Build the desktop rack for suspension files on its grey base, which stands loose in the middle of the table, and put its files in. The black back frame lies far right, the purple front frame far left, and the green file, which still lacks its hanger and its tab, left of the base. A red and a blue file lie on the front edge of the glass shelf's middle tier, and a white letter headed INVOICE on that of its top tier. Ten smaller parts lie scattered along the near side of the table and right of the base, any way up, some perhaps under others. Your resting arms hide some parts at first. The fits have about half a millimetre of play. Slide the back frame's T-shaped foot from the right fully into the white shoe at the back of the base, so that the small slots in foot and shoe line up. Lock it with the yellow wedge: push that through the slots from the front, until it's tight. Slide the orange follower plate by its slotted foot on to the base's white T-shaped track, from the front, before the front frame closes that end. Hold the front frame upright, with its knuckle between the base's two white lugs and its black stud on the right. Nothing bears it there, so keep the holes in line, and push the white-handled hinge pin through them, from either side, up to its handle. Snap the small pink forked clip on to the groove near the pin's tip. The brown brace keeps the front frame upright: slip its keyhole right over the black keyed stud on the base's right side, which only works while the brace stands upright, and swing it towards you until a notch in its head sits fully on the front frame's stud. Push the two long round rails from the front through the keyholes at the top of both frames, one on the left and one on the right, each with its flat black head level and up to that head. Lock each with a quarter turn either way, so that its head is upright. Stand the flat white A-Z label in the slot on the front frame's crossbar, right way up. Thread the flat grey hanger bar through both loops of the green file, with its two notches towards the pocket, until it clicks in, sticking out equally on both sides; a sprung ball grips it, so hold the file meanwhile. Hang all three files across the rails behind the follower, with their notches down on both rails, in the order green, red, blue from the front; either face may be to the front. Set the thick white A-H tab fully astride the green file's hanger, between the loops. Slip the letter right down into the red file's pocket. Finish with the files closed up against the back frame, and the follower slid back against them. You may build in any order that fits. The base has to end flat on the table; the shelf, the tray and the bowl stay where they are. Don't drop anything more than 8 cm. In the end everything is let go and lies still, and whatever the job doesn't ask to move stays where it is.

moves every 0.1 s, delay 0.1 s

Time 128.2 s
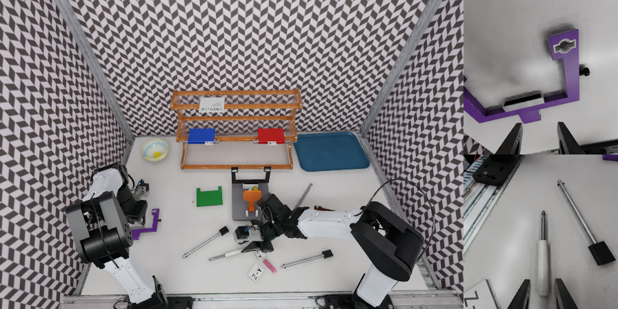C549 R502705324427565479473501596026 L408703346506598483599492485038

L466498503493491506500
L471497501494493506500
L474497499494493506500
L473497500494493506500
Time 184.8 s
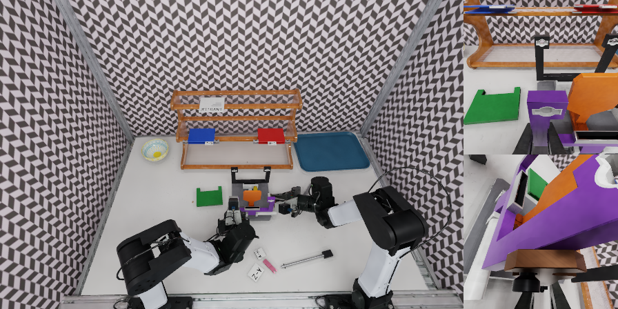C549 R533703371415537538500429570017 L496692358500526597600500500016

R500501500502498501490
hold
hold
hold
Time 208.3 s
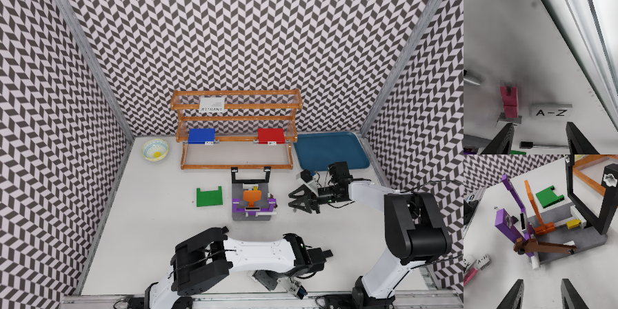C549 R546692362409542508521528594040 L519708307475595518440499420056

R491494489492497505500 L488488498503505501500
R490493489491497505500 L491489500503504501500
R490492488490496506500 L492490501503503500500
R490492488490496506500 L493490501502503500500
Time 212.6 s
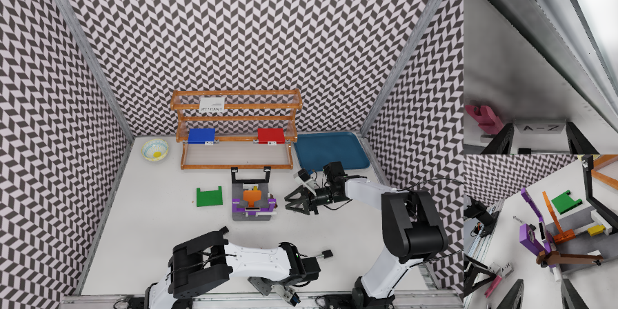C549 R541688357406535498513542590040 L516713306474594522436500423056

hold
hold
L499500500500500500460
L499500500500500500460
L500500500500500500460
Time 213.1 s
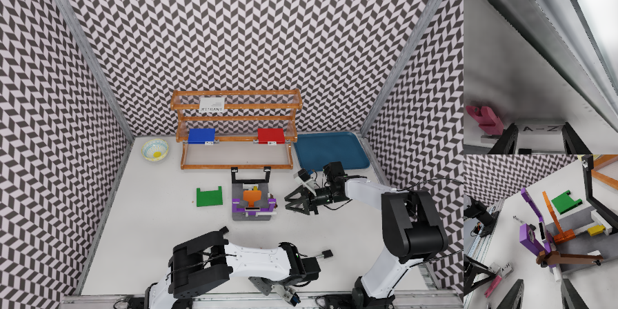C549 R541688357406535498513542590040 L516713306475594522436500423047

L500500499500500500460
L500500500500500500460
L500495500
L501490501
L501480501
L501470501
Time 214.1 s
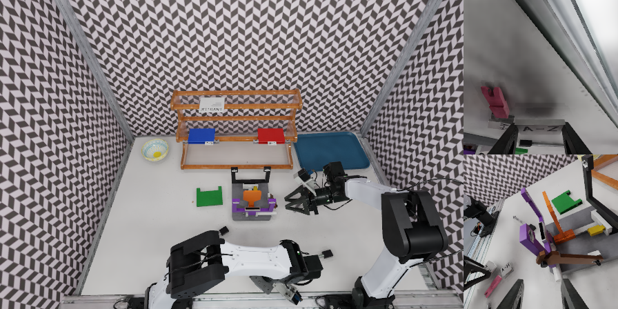C549 R541688357406535498513542590040 L516709306475594523438503422047

L509479507513485481490
L512478509515483479490
L511478510516481478490
L510477511516480478490
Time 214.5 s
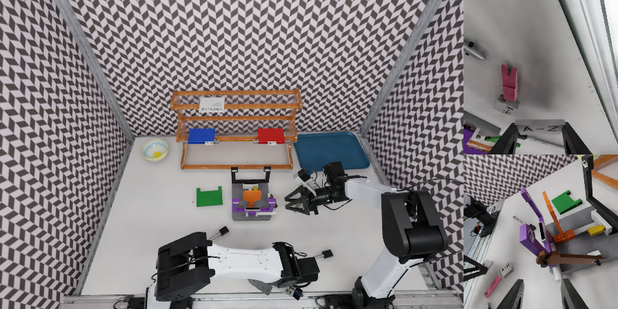C549 R541688357406535498513542590040 L516706307484594530449518416047

L509477513515480477490
L509476514515479476490
L509476515515479476490
L510476515515479475490
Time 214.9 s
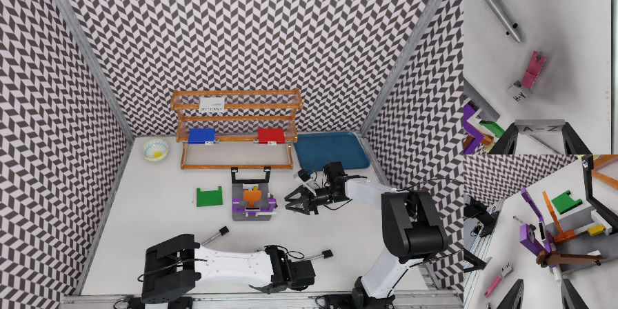C549 R541688357406535498513542590040 L516702310492591541468536413047

L509476515515479475490
L508476516515479474490
L509475517514479474490
L509474518514480473490
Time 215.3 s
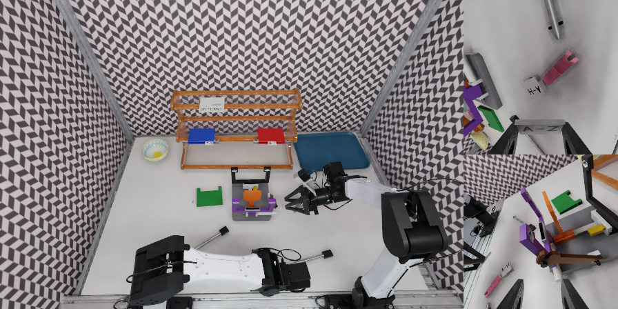C549 R541688357406535498513542590040 L516700313499586551490550414047

L509474519514480473490
L508475519514479472490
L509474520514479471490
L508474521514479471490
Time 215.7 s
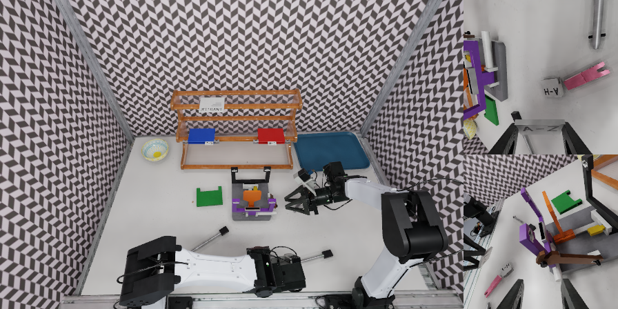C549 R541688357406535498513542590040 L516697317504580560514559420047

L508473522514479470490
L508472522513480470490
L508472522513480469490
L507472524513480469490
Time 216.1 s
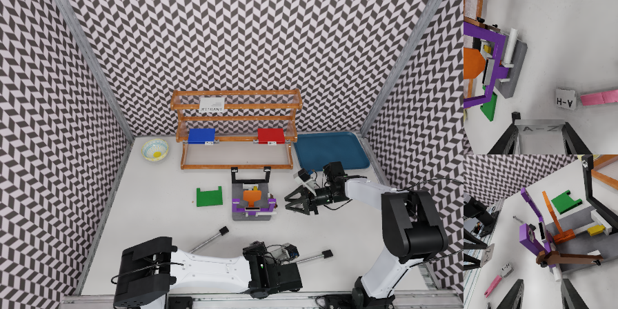C549 R541688357406535498513542590040 L516695320509572569538561431047

L506472525513480469490
L506471525513480469490
L506470525513480468490
L505470525513480468490
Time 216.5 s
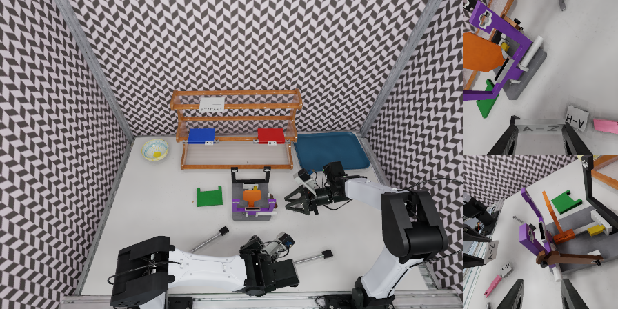C549 R541688357406535498513542590040 L517693326511564576560557444047

L504470526513481468490
L504470527514481467490
L503469527514481467490
L504468527514482467490
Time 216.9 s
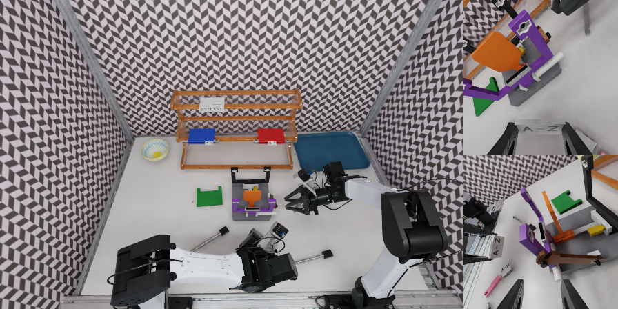C549 R541688357406535498513542590040 L517691332511554583579546459047

L503468528513482467490
L502470528513482467490
L501472528513483468490
L501474528513484468490
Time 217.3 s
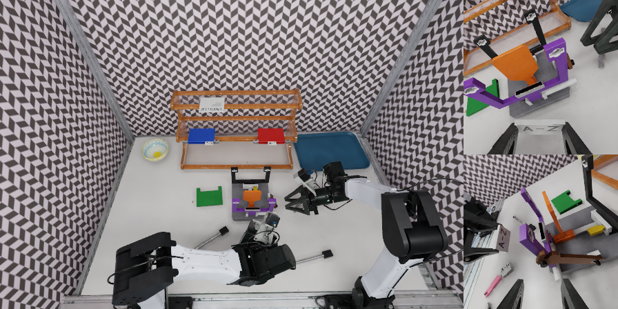C549 R541688357406535498513542590040 L517687339510544589593529475047

L502474528513485468490
L504474528513485468490
L500481526510487476490
L495488523507489484490
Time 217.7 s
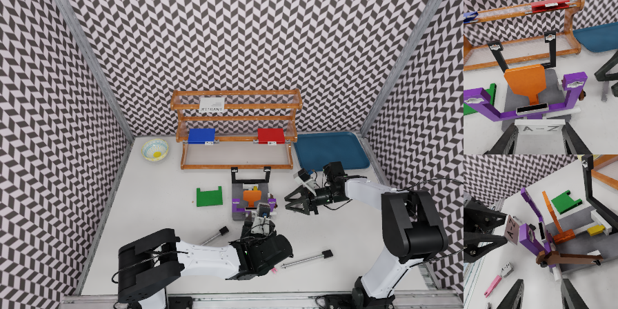C549 R541688357406535498513542590040 L517684346508534594599508489047

L491494520505491491490
L491497516504492494490
L492497513504493496490
L495495510504494496490
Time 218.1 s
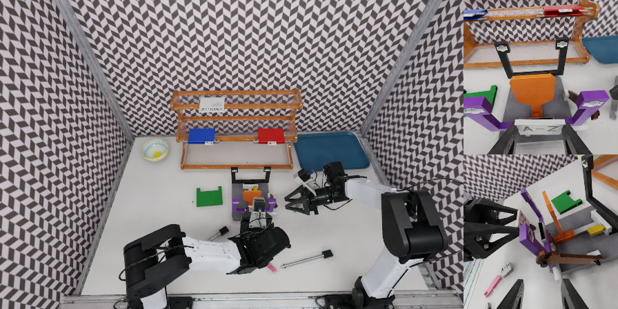C549 R541688357406535498513542590040 L515685351503532595600504496047

L496494509504495495490
L497495509504496495490
L498495509504496495490
L498496509504497496490
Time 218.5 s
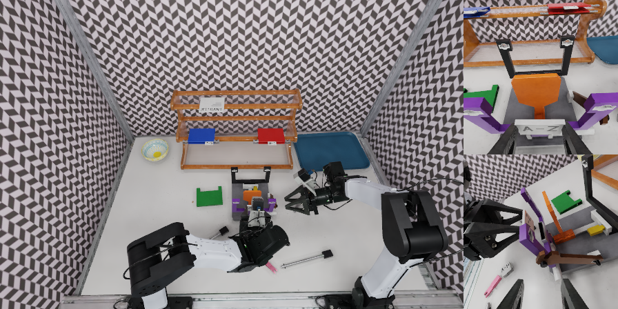C549 R541688357406535498513542590040 L514687353501532595600503498047

L500496509503497495490
L500495508503498495490
L500493507503498495490
L501492505503499495490
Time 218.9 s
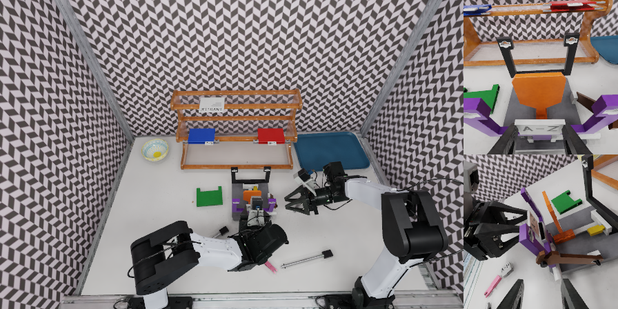C549 R541688357406535498513542590040 L513688354500531595600504499047

L502492504503499496490
L502492504503499496490
L502492504502499496490
L501493503502499496490
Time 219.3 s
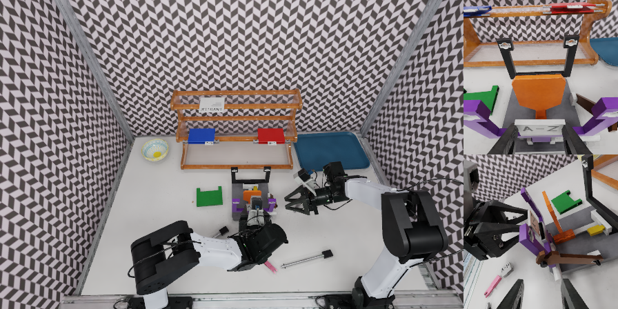C549 R541688357406535498513542590040 L513688355500530595600502499047

L501494502502499497490
L501495501
L500497501
L499498501
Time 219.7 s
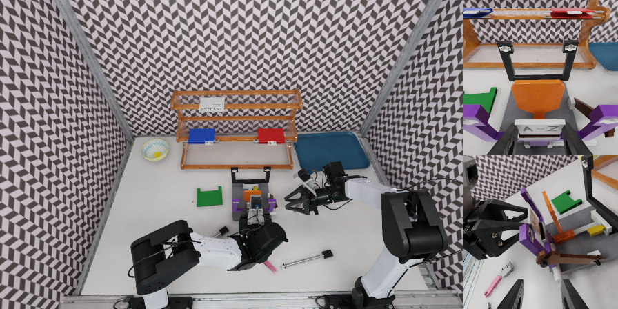C549 R541688357406535498513542590040 L514687356501529596600500499047

hold
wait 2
L499502500
L499504500
L499506500
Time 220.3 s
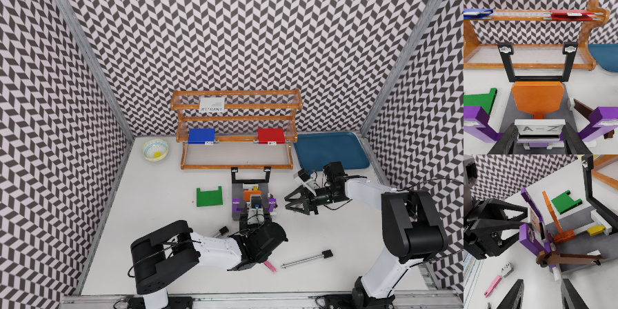C549 R541688357406535498513542590040 L514686356501528596600499500047

L498509500
L498509499
L498507499
L499504500
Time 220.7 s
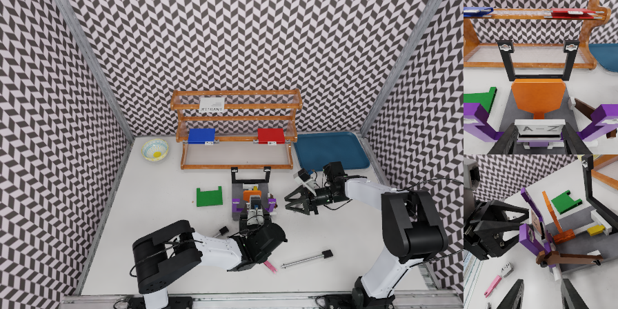C549 R541688357406535498513542590040 L513688356500528596600499500047

L499503500
L499503500
L499504500
L499504500
L499503499
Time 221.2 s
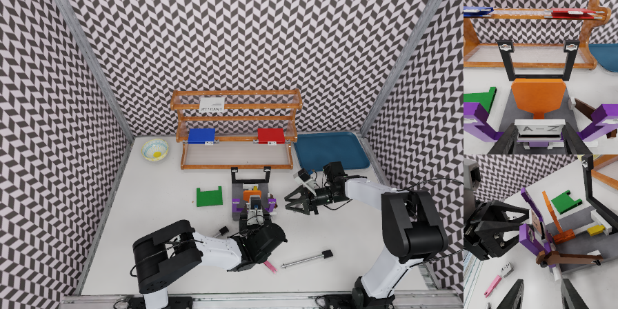C549 R541688357406535498513542590040 L513688356500528596600499500047

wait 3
L501501499
L502502499
L502503499
L501503499
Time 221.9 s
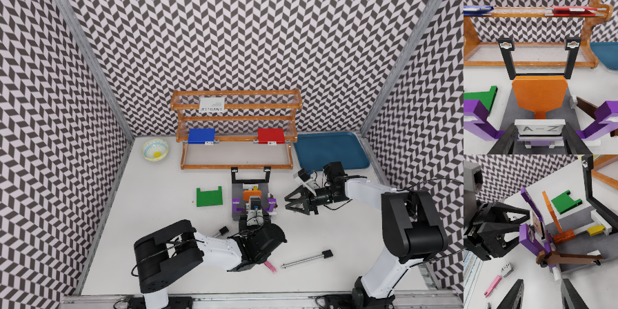C549 R541688357406535498513542590040 L513689356500528596600500500047

L502501499
L502500499
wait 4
L501501500
L500501501
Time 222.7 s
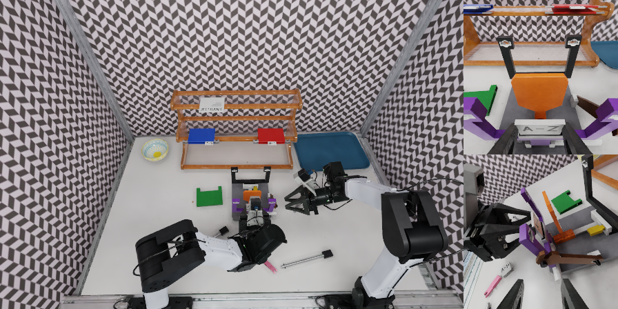C549 R541688357406535498513542590040 L513690356500528596600500500047

L500502501
L500503501
L500504501
L499505501
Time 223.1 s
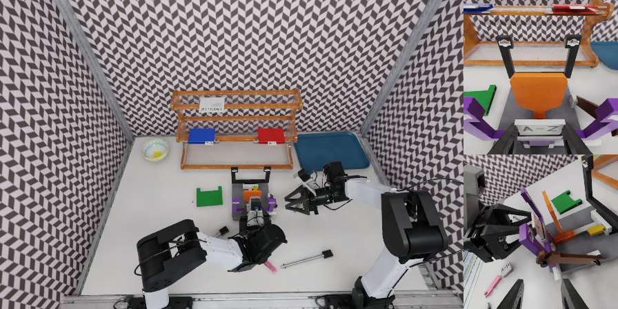C549 R541688357406535498513542590040 L513690356500528596600499500047

L499504501
L499504500
L499504500
L499504500
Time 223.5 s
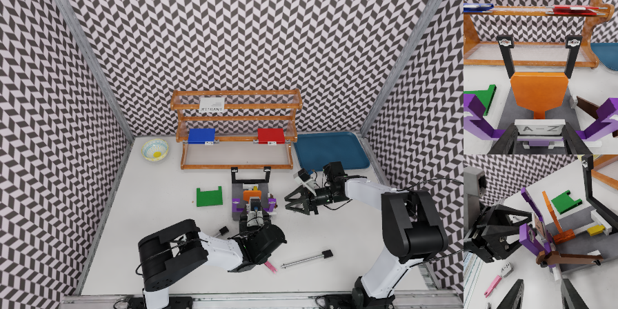C549 R541688357406535498513542590040 L513690356500527596600498501047

L499503500
L500503501
L500502501
L500502501
hold
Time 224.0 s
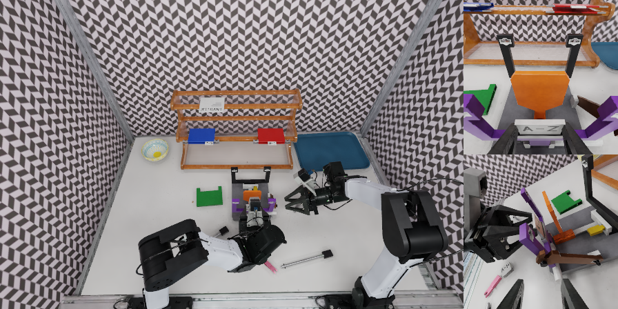C549 R541688357406535498513542590040 L513691356500528596600499501047

hold
hold
hold
hold
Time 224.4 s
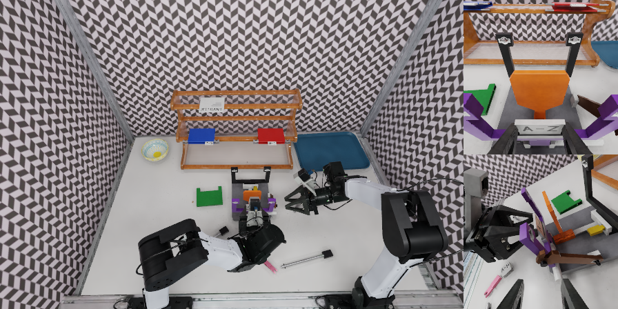C549 R541688357406535498513542590040 L513691356500528596600499500047

R513500507500505500500
R527500514500510500500 L500501500
R538500518500513500500 L500501500500500499490
R544500520500515500500 L500502500
R542499518500515500500 L500502500
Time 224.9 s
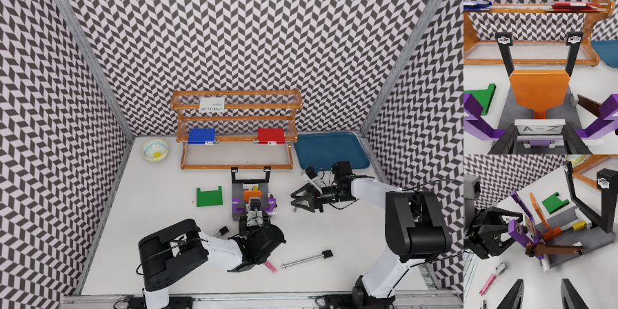C549 R549688361407535507522541588040 L513691356500528596600499500047

R538499516499513500500 L500502500
R525499510499509501500 L500502500
R513499505499505501500 L500503500
R504499502 L500502500
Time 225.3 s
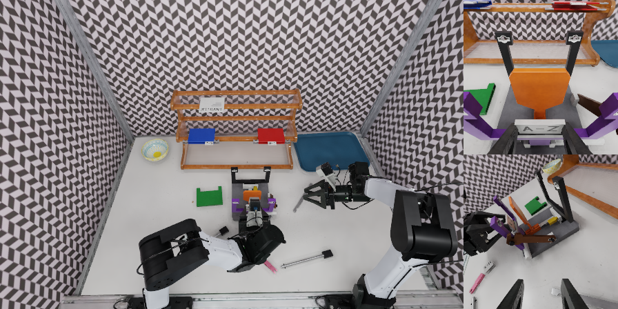C549 R560688366408535520534541585040 L513692356500528596600499500047

R502499501
R502499501 L500501500499499499526
L500501500499499499526
L500501500500499500523
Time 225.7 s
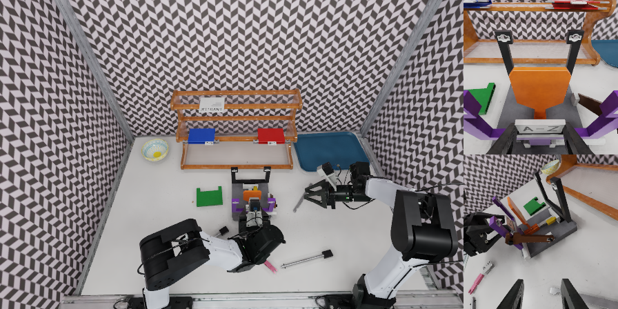C549 R560688367408535520534541585040 L513692356500529596600499500060

hold
L501499501
L502497501
L502495496
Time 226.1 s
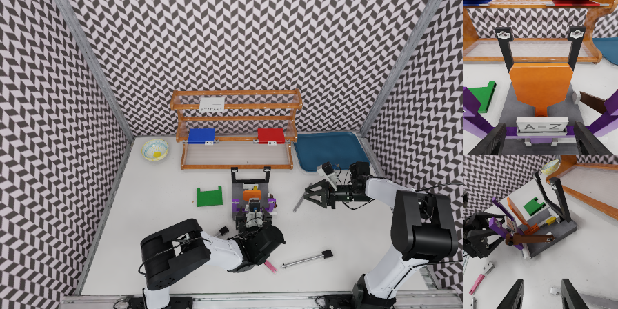C549 R560688367409535520534541584040 L513693356500529596600500500072

L503494491
L502492485
L501490481
L500487480501500498500
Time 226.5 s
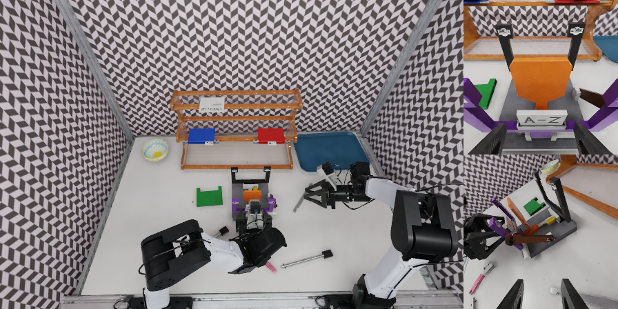C549 R560688367409535520534542584040 L513694354500530595600501500072

L498483480502499497500
L498483485501502499460
L498487489500505503460
L497491491498509507479
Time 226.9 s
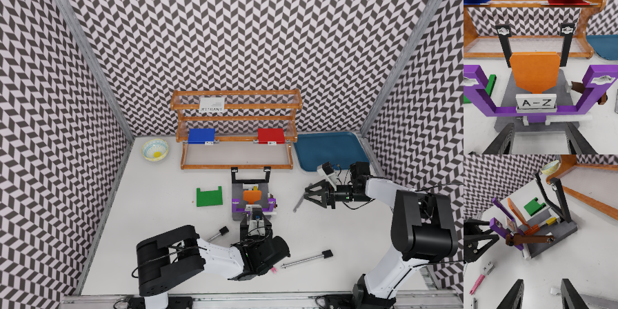C549 R560688367408535520534542584040 L514692348502530595600500498044

L498496490497514512500
L500498489495518515500
L503499488495520516500
L506498487494522516500
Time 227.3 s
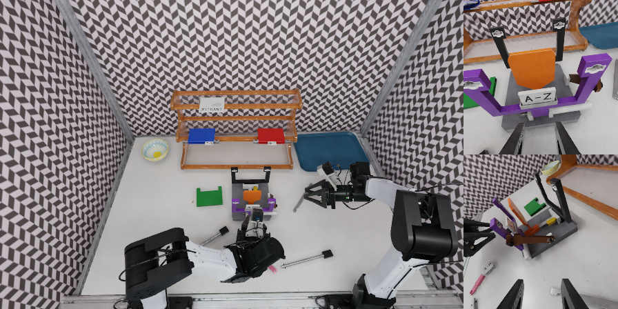C549 R560688367408534520534542584040 L513691345511535593598511485033

L506500486494523516500
L506502486494524517500
L505504486494524518500
L506505486494524518500
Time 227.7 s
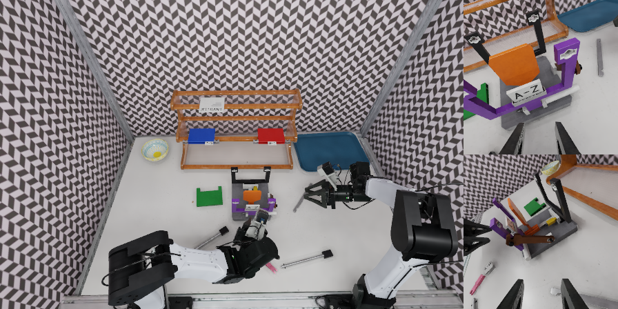C549 R560688367408534520534542584040 L515691343522542588592521467033

L506505485494525518500
L505505484494525518500
L504506483494525518500
L505506483494525518500
